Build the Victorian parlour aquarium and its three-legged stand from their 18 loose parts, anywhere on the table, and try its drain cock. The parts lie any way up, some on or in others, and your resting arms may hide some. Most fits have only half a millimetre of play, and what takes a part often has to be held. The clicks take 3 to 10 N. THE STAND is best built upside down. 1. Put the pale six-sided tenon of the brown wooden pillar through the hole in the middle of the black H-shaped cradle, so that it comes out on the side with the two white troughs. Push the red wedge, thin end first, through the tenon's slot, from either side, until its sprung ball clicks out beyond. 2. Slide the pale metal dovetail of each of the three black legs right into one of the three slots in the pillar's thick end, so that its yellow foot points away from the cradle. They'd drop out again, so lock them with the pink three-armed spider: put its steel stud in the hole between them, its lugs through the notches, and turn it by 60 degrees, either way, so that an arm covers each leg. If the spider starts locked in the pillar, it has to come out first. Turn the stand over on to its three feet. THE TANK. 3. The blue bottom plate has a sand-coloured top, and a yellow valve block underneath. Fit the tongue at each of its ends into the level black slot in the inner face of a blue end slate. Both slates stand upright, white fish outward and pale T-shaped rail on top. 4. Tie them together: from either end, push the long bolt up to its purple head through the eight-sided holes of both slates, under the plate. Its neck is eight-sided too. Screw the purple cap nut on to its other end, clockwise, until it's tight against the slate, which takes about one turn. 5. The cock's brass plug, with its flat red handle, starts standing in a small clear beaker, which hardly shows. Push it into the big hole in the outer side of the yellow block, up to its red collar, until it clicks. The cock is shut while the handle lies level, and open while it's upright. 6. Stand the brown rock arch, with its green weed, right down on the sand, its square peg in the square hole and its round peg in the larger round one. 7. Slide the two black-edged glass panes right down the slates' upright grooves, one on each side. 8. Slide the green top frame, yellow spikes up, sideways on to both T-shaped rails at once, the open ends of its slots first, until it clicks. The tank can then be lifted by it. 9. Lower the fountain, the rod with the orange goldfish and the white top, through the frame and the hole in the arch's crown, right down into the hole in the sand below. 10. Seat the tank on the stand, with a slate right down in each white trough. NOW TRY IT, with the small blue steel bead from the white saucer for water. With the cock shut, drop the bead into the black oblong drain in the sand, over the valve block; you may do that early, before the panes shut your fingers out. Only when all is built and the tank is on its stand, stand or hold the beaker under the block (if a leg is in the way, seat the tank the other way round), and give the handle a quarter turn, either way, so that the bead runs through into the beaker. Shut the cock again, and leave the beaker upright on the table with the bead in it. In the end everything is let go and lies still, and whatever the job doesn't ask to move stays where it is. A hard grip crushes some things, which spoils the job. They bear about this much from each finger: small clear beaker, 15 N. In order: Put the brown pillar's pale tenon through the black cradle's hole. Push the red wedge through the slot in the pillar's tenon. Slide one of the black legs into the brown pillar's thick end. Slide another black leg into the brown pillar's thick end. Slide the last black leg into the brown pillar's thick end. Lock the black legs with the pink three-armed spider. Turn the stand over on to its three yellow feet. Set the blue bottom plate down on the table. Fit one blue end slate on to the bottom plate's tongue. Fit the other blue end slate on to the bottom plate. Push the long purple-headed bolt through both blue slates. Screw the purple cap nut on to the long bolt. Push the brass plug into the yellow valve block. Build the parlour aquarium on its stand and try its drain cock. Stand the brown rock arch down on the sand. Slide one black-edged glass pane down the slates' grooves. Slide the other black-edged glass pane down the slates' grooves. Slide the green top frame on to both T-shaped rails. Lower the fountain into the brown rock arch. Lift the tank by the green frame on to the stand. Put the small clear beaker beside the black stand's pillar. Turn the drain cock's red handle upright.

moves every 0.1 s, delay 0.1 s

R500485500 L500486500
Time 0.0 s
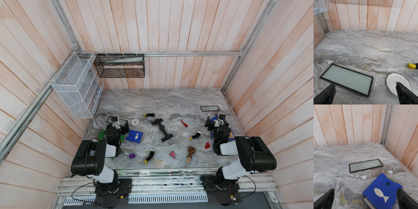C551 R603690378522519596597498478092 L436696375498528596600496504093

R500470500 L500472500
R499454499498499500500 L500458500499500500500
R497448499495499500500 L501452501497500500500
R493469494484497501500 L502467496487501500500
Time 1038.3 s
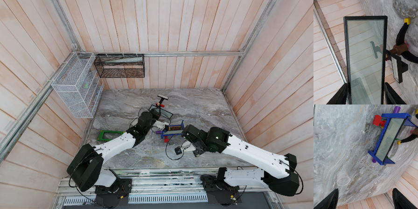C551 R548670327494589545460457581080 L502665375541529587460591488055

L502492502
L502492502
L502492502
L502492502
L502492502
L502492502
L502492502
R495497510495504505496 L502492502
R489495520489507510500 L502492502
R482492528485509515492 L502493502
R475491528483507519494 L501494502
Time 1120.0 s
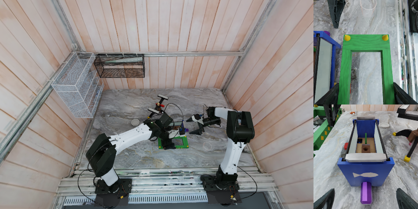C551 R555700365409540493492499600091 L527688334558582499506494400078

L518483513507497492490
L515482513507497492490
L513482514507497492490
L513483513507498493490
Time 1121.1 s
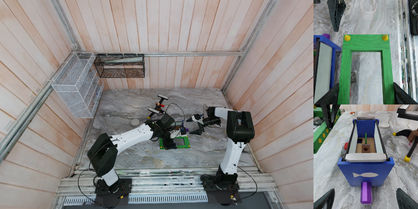C551 R555700365409540493492500600091 L529688334559581500507495400078

L511484511506498493490
L509486508505499494490
L507488506504499496490
L505491504503499497490
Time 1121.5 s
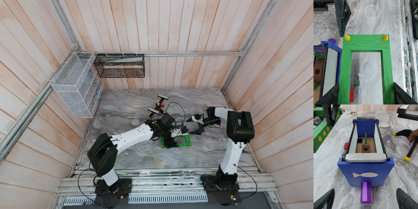C551 R555700365409540493492500600091 L531687336561579504508498400078

L504491503502500497490
L503492502502500497490
L503493502502500497490
L503493502502500497490
L503493502502500497490
L503493502502500497490
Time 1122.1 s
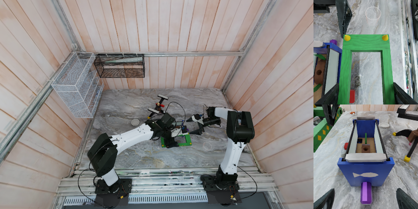C551 R555700365409540493492500600091 L531686336561579504508499400078

L503493502502500498490
L502494501
L502494501
L502494501
L502494501
L502494501
L502494501
L501494501
L501495501
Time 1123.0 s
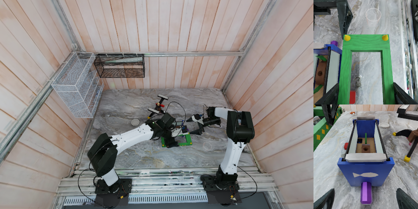C551 R555700365409540493492500600091 L532686336562578505508500400078

L500496501
L500496501
L500496501
L500496501
L500496501
L500496501
L500496501
L500497501
L500498500
hold
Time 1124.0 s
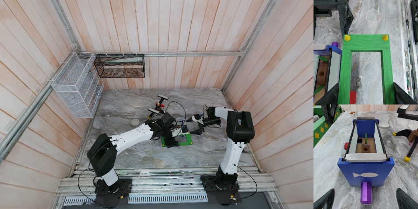C551 R555700365409540493492500600091 L532685337562578505508500400078

hold
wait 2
R493502500
R487504500501500499500
R486503500
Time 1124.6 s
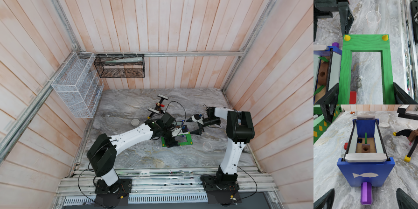C551 R553702365409541492492501600091 L532685337563578506508501400078

R487501503
R490500506503502499500
R491501505
R493500504
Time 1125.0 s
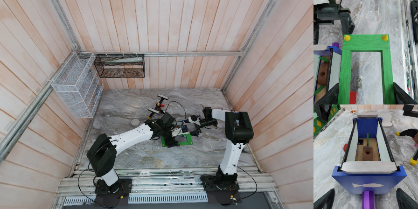C551 R550703364409541492491501600091 L532685337563578506508501400078

R494500505
R494500505
R493501504
R492500504
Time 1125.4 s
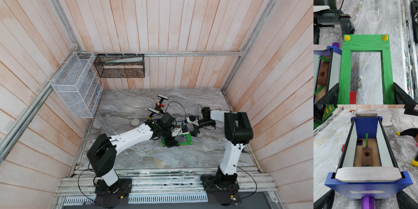C551 R547704364409542492492501600091 L532685337563578506508501400078

R495499505
R498497505
R500497504
R500496503
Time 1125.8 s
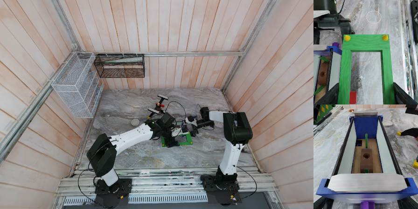C551 R546705364409542493492501600091 L532685337563578506508501400078

R500496503
R500496503
R500497503
R500497503
R500497503
R500497503
R500497503
R500497502
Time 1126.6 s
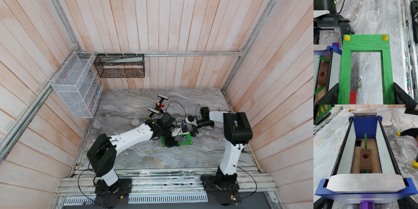C551 R546704365409542493493500600091 L532685337563578506508501400078

R500497502
R500498501
hold
hold
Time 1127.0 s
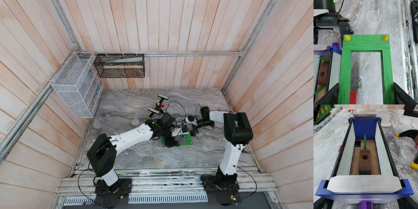C551 R546704365409542494493499600091 L532685337563578506508501400078

hold
R500499500500500500472
R500500500500500500472
R500500500500500500485
R500500500500500500487
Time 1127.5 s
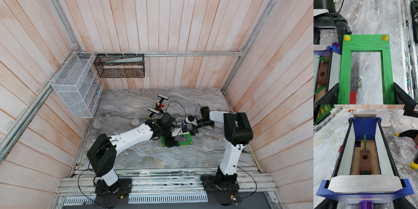C551 R546704365409542494493499600078 L532685337563578506508501400078

R500500500500500500487
R500500501500500500487
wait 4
L500503504499500499490
L500506506
L500508507
L500509507
L500509508
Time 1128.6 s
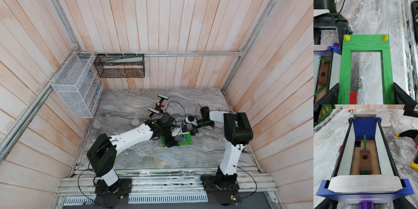C551 R546704365409542494493499600078 L532685338563577507509501400078

L500509507
L501511507
L501512507498502501490
L502511506498502501490
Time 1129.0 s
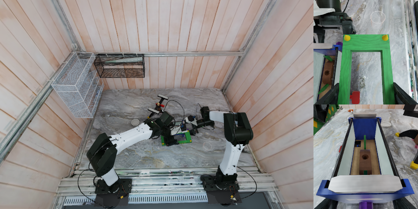C551 R546704365409542494493499600078 L531686340563577507510501401078

L503509505
L503507503
L504506503
L504505503
